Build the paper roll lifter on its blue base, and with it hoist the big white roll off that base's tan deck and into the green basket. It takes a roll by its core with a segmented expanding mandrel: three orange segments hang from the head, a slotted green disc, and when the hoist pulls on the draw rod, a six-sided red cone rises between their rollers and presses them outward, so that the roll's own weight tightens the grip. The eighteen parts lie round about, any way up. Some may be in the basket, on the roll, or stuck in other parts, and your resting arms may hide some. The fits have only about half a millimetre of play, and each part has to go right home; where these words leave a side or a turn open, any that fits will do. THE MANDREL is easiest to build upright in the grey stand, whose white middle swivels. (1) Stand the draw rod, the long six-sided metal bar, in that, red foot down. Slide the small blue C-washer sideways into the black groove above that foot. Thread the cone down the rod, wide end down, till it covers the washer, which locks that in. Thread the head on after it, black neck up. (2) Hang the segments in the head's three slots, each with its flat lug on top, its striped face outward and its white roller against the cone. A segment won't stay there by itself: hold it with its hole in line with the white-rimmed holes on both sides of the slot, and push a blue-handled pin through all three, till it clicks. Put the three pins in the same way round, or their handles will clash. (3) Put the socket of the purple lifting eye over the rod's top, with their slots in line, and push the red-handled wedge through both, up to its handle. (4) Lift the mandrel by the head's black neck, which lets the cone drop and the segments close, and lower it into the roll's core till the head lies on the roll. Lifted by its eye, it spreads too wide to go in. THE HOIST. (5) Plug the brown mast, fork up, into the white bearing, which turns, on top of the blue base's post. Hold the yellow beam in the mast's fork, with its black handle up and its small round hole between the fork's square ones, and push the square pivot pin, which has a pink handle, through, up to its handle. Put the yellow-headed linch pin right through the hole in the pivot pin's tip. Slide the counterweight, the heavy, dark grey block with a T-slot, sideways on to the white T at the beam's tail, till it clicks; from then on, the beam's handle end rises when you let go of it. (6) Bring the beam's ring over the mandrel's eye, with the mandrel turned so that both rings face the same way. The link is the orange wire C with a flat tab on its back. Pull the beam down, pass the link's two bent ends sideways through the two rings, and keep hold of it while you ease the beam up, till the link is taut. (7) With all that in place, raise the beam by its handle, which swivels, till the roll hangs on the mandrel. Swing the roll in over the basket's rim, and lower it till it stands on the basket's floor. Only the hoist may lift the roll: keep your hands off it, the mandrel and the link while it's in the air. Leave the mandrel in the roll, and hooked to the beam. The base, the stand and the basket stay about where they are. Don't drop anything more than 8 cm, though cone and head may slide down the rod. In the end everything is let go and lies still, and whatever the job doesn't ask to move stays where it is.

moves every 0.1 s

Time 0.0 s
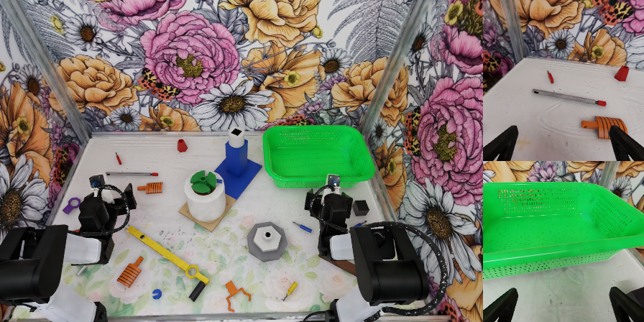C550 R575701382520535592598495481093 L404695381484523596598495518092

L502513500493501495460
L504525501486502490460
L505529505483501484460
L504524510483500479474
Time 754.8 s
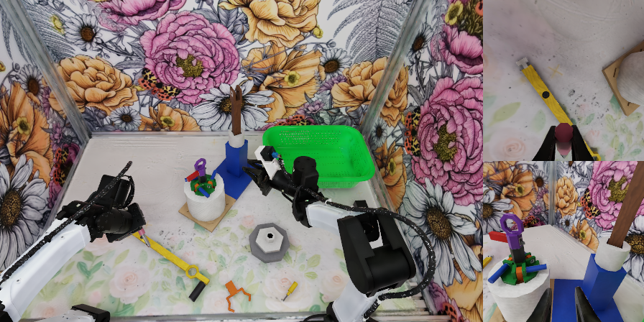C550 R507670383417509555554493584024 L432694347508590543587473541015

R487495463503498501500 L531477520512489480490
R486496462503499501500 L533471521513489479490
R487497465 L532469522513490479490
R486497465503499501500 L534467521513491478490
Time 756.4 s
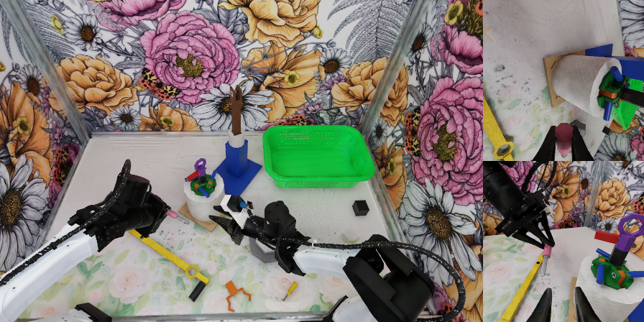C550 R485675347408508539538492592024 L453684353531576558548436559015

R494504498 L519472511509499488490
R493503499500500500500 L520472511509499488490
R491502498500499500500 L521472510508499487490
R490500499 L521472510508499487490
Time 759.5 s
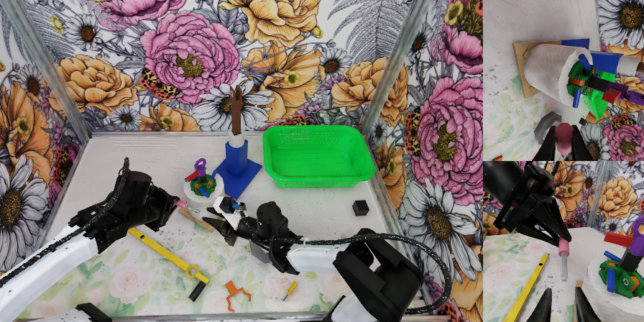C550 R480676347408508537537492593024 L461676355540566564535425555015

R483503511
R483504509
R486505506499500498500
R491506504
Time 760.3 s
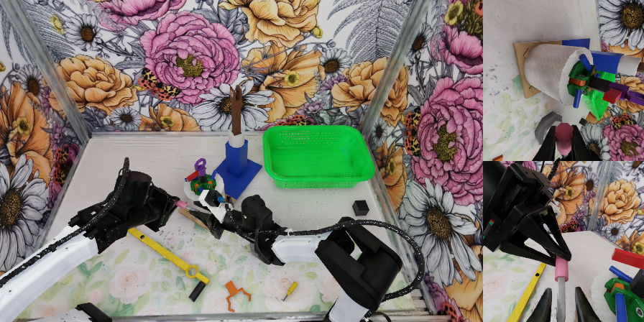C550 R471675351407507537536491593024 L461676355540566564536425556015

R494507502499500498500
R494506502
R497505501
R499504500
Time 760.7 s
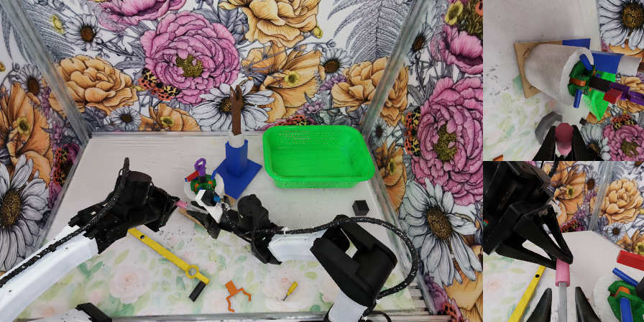C550 R470676351407508537536491593024 L461676355540566563536425556015

R500504500
R500504501
R500504501
R500504500
R501504500
R501504500
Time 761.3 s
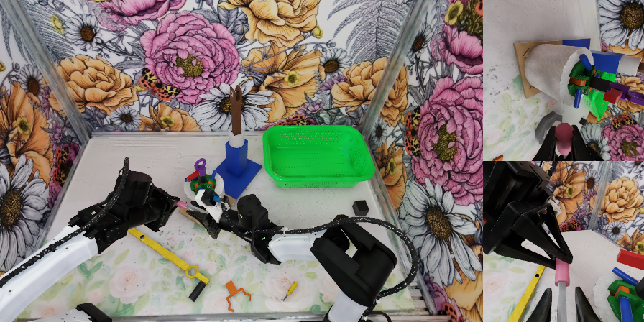C550 R470676352408509537536491593024 L461676355540566563536425556015

R501503500
hold
hold
R500501500500499499476
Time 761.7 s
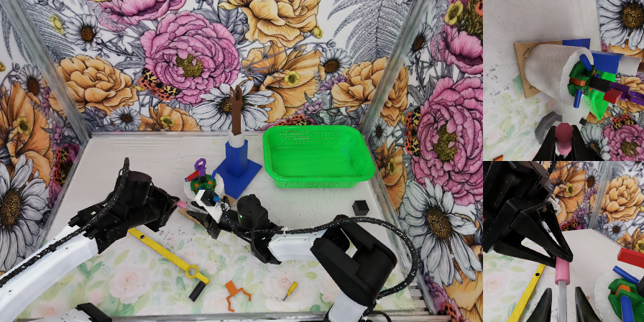C550 R470677351408509537536492593016 L461676355540566563536425556015

R500501500500499500476
R500500500500499500491
R500500500500500500493
R500500500500499500493
R500500500500499500493
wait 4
L500500500501500500519
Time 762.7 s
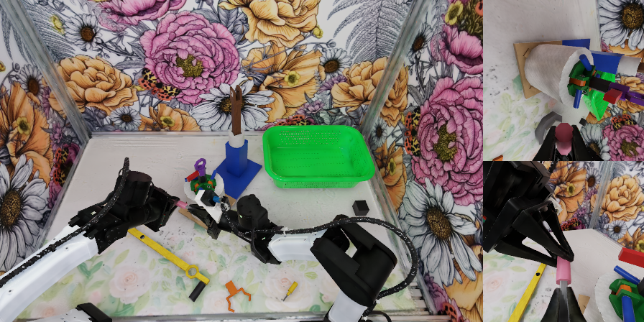C550 R470677351407509537536492593007 L461676355540566564536425556015

L500500500500500500519
L500500500500500500516
R500498500
R500496500
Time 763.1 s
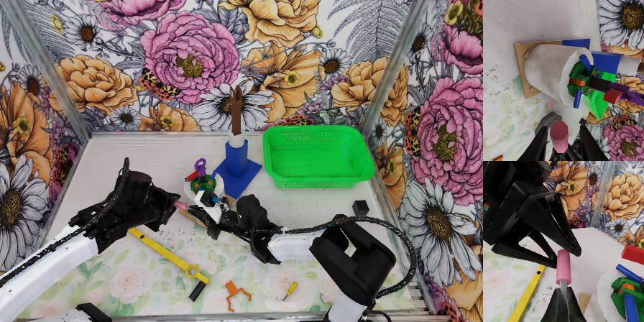C550 R469678351407511536535492593007 L461676355540566564536425556032

R500496500
R500497500 L506502494497507497500
R500497500 L511505487493514494500
R501497500 L511505485490519491500
R501497500 L509505485489520489500
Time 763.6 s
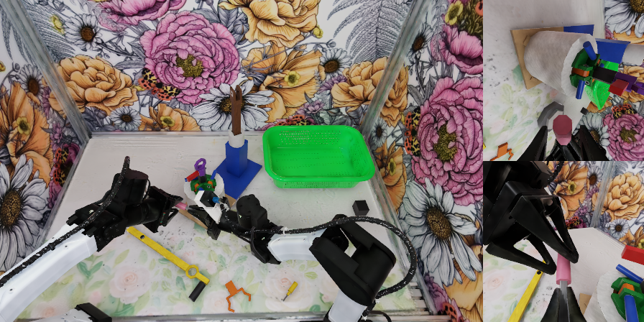C550 R469678351407511536535492593007 L462677353550567555537426556032

R500497500 L507503487490520488500
R500497500 L507500488491520487500
R501497500 L505498489491519487500
R501497500 L504497489491519487500
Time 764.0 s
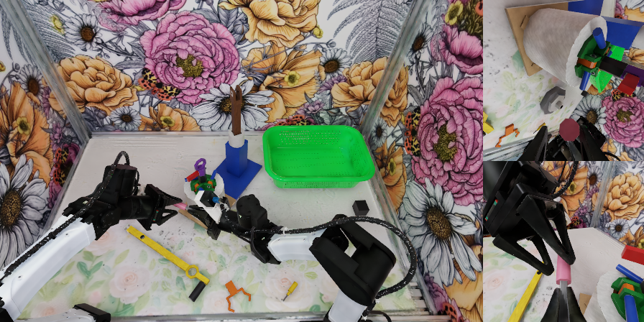C550 R469678351407511536535492593007 L462677352565564541536427558032

R500497500 L504497487491519487500
R500497500 L504498486490518486500
R500497500 L503499485489518486500
R500497500 L502499485489517486500
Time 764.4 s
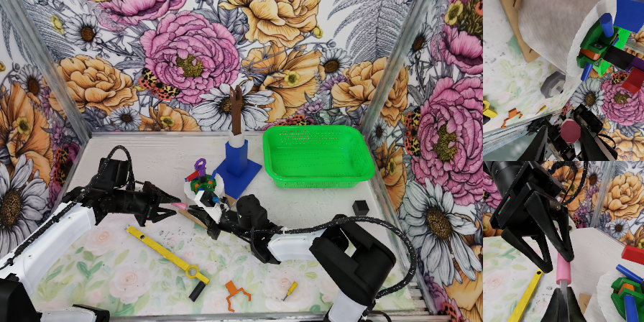C550 R469678351407511536535492593007 L461677352577559526536427559032

R500497500 L502498484488517486500
R500497500 L502497482488517485500
R500497500 L501495481486516485500
R500497500 L501495480485516484500
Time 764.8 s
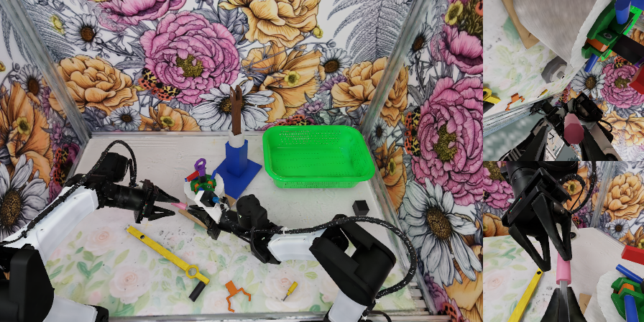C550 R469678351407510536535492593007 L461677351585552510536429560032

R500498500 L500493481485515485500
R500498500 L500492481485514485500
R500498500 L500491486488513486500
L499491490491511487500
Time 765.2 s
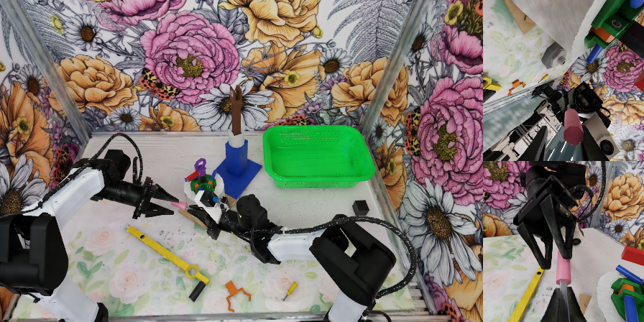C550 R469677351407510536535492593007 L460676351590543494538429559032

L500491491492508489500
L501492492494506490500
L502493493496504491500
L502494497496504492500
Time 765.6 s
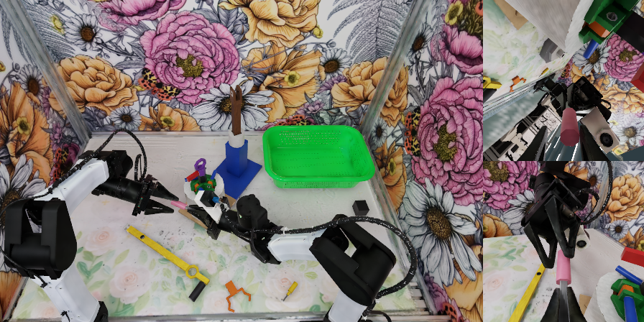C550 R469677351407510536535492593007 L460676352591539488539426555032

L501495500497502493500
L501495501497501494500
L501496499496500494500
L501495498494500495500
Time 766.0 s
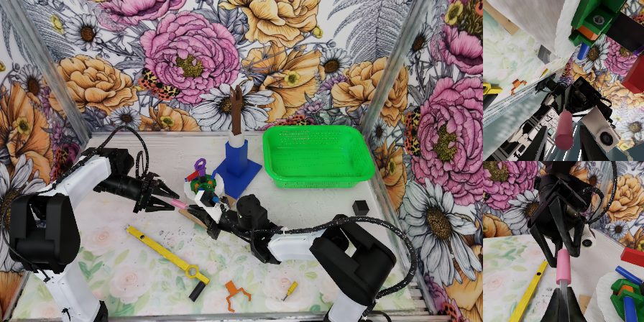C550 R469677351407510536535492593007 L460676354592538487539422549032

L501496497492499495500
L500496495491499496500
L500496494491498496500
L500496494491498496500
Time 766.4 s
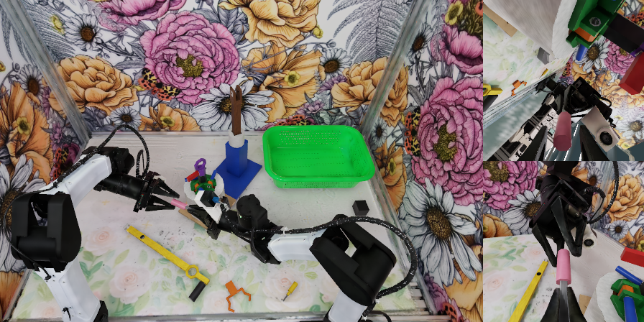C550 R469677351407510536535492593007 L460676354592537487539422549032

L500497494491498496500
L500498494492498496500
L501499495493499497500
L501500496495499499500
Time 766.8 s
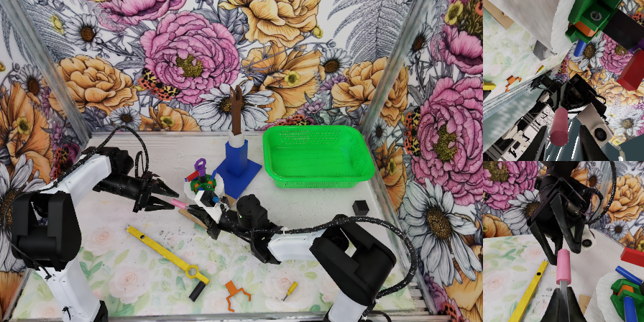C550 R469677351407510536535492593007 L460674354593533486535423553032

L500502497497500500500
L500502498
L500502498
L500502499
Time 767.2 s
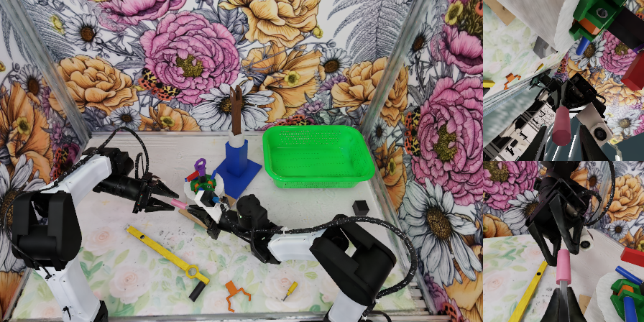C550 R469677351407510536535492593007 L460675353593533486535424555032

hold
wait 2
L502503501
L505505500502500501500
L507507500
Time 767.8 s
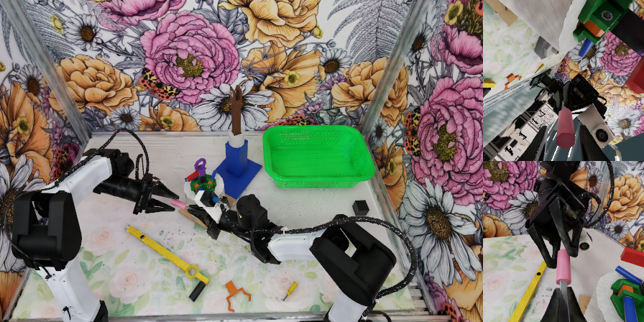C550 R469677351407510536535492593007 L461676353593533486535425556032

L506505501503500501500
L508498500504500501500
L508493498503500501500
L507492497
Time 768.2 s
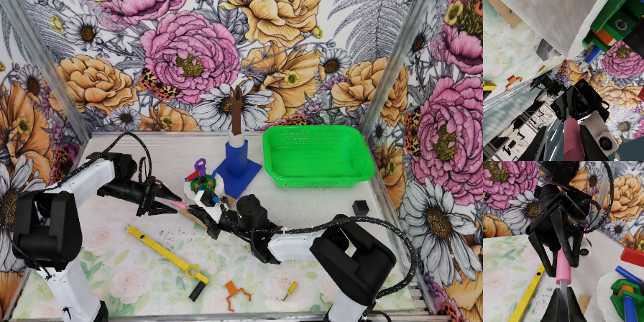C550 R469677351407510536535492593007 L462678353593533486535426558032

L505490498503501501500
L503491498504501500500
L502492499504501500500
L502492499504501500500
L502492499504501500500
L502492499504501500500
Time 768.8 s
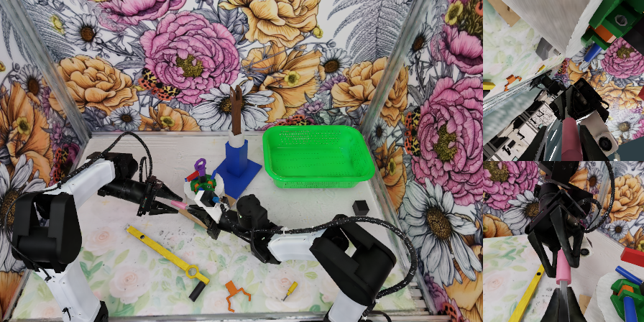C550 R469677351407510536535492593007 L463678353593534486535426557033

L502493499503500500500
L501495500
L500498501
L500501502
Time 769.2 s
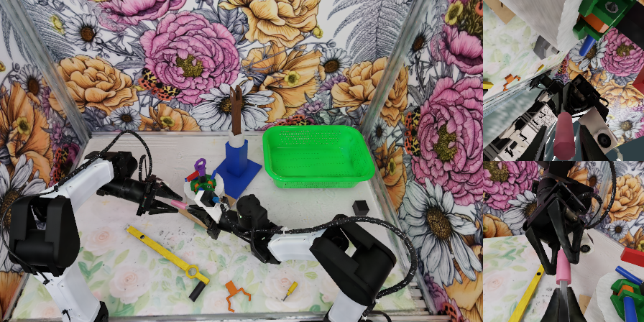C550 R469677351407510536535492593007 L463676352593534486535425555033

L500502502
L500501502
hold
hold
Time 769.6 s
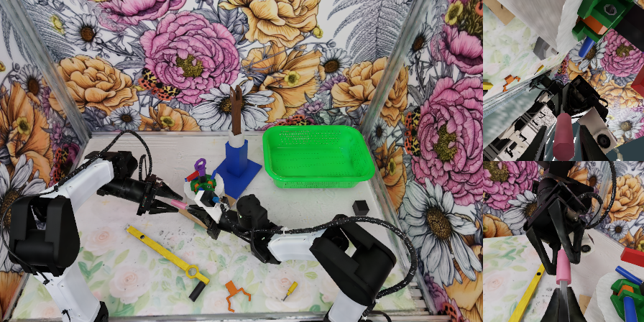C550 R469677351407510536535492593007 L463676352593534487535425555033

hold
L500501500500500500467
L500501500500500500467
L500501500500500500486
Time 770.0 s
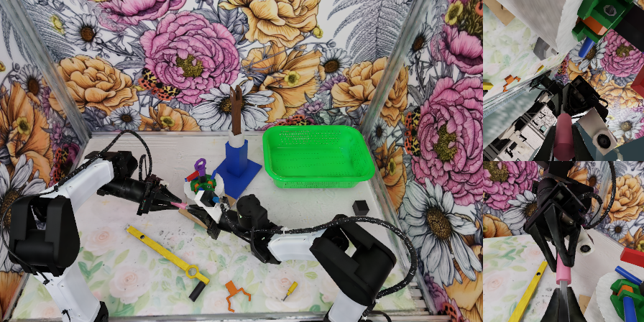C550 R469677351407510536535491593007 L463676352593534487535425555015

L500501500500500500485
L500501500500501500485
hold
hold
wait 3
